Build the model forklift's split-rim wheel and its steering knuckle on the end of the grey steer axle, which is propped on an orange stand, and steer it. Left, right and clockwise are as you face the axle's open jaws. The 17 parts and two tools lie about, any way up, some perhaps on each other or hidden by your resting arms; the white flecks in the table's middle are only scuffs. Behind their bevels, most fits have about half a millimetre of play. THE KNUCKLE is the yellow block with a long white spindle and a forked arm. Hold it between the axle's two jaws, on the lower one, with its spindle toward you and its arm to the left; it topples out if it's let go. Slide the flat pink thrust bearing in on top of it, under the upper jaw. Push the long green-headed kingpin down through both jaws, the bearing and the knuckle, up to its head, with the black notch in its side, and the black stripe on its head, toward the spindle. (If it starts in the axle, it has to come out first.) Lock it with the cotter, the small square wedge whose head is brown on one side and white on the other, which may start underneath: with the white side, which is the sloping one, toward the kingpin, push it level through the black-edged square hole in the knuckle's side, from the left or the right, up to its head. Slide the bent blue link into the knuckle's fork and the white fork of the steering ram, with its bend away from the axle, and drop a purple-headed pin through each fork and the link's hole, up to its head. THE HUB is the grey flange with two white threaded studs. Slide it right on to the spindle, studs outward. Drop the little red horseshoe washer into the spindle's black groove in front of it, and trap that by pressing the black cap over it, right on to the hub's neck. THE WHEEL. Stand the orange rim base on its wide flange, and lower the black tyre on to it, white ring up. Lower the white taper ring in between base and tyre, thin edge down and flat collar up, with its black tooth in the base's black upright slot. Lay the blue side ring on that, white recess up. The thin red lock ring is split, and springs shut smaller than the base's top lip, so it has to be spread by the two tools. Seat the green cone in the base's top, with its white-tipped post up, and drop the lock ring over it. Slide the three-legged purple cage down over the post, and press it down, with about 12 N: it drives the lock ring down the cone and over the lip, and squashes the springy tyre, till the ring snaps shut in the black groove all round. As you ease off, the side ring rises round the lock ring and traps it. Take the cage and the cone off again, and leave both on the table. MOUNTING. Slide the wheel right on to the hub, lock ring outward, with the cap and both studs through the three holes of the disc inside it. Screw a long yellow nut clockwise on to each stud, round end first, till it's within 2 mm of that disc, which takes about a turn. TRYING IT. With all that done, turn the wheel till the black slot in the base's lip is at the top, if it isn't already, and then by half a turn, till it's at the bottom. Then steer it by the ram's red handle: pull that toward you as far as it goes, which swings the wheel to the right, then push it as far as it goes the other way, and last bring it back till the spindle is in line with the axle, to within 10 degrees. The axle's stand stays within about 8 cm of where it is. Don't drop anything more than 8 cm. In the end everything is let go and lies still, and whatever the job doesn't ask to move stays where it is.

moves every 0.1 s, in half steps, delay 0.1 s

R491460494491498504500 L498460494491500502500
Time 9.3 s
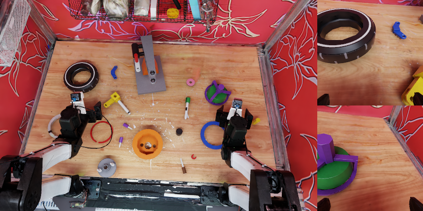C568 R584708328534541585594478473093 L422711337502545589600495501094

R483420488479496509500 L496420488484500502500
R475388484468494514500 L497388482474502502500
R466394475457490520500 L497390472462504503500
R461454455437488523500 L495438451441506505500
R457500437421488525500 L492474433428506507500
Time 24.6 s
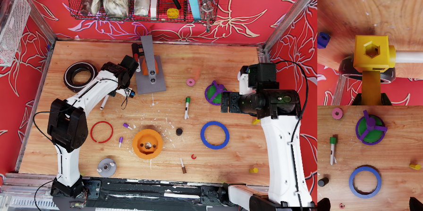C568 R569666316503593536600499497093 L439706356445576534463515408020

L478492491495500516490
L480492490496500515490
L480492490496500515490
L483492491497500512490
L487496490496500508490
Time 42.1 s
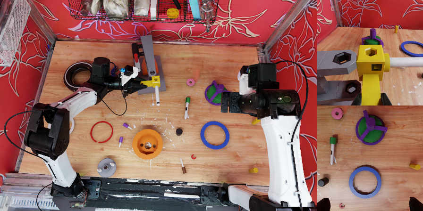C568 R569666316503593536600499497093 L489689348597521509509500400020

L475528547498484507490
L473532548498482507490
L472536549499480508490
L472536549499480508490
L473536548499480508490
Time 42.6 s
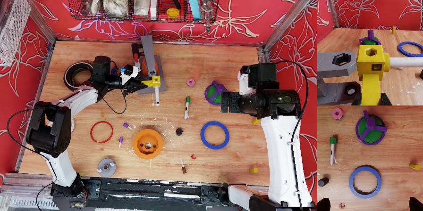C568 R569666316503593536600499497093 L489689348598520506506500400020

L472536549499478508490
L471536547497478510490
L471536547497478510490
L471536547497478510490
L472534546497478510490
L474534545497476510490
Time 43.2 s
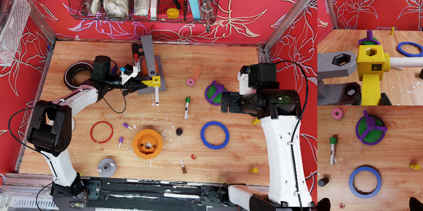C568 R569666316503593536600499497093 L489689348598518504504500400020

L474532545497476510490
L474532545496476511490
L473532543496476511490
L473532543496474511490
L473532543497474512490
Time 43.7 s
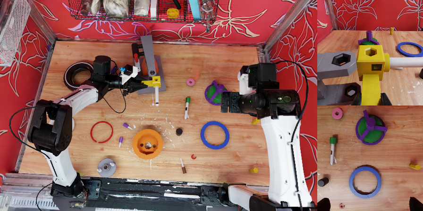C568 R569666316503593536600499497093 L489689348598518504504501400020

L473532543496474511490
L473532543496474511490
L473532543496474511490
L473532543497474512490
L500500500500500500490
hold
hold
L498502504
L498502504
L498502504
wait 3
L500502493
L502504483500496503490
L502504483
L500508477498492504490
L498504474498490504490
L500498470498492504490
L502486463501496502490
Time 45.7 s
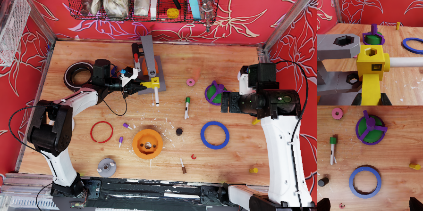C568 R569666316503593536600499497093 L488694349597522511511499401020

L504488462501496502490
L504492459500496503490
L507492460
L511492462
L514492462496506498490
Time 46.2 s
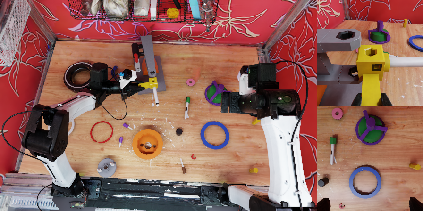C568 R569666316503593536600499497093 L486694348595525519519501402020

L515492464496508498490
L515492464496508498490
L511492469498508497490
L512492476498508497490
L509490483500506497490
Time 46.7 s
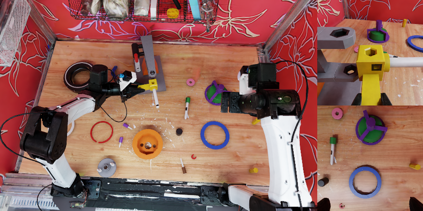C568 R569666316503593536600499497093 L486694345595525519519500402020

L506490491500506497490
L502492493
L502496496
hold
hold
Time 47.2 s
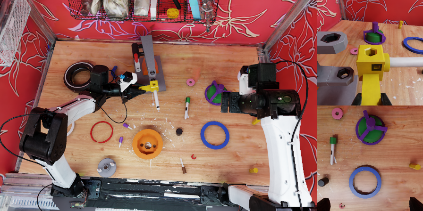C568 R569666316503593536600499497093 L487693344596524516517499401020

hold
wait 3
L498498507
L496496508
L495494516
L496496521
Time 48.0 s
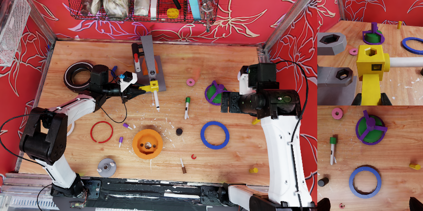C568 R569666316503593536600499497093 L487692344596524515516499401020

L495500526
L491508532
L489520536
L488530537
L489532531495498504490
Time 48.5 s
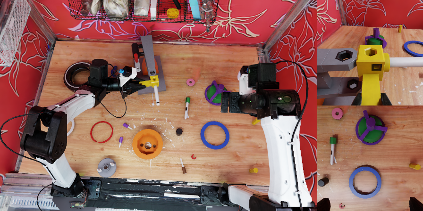C568 R569666316503593536600499497093 L488688347597522514514501401020

L485530536496494505490
L481530542499492506490
L481530547499490506490
L479530546500488507490
L479532546500484507490
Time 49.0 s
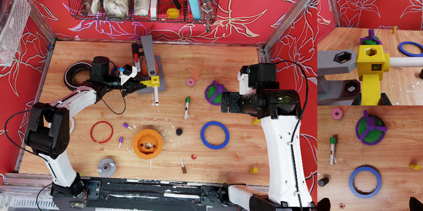C568 R569666316503593536600499497093 L488688348598520507507499400020

L479538549502482509490
L479538549502482509490
L479536549502482509490
L479536549500480510490
L478536547500480510490
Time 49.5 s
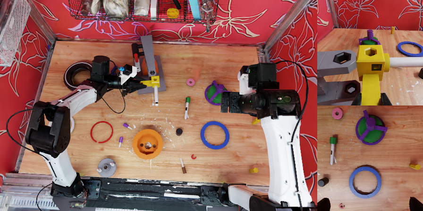C568 R569666316503593536600499497093 L488689348598519505506500400020

L478536547499480508490
L478536547499480508490
L478534547500478510490
L478532544498478511490
L477528543498476511490
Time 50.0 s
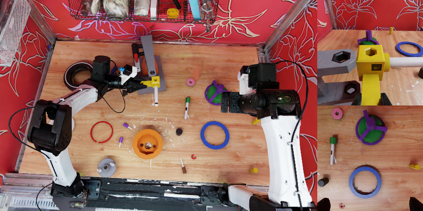C568 R569666316503593536600499497093 L489689348598518503503500400020

L477528543498476511490
L477528543497476512490
L477526543498476511490
L477526543497476512490
L477526543497476512490
L477526543498476511490
L477528543497474512490
L477526543497474512490
L475526544497474512490
L500500500500500500490
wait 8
L501502492
L504504482
L504504482
L502506476498494504490
L501502472496492505490
L503498468498492504490
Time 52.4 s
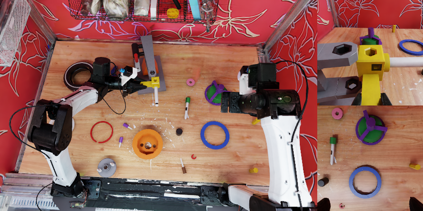C568 R569666316503593536600499497093 L488693349598520508508500400020

L507482457501498502490
L508486454500498503490
L509490453497496502490
L512492453
L516492455497506500490
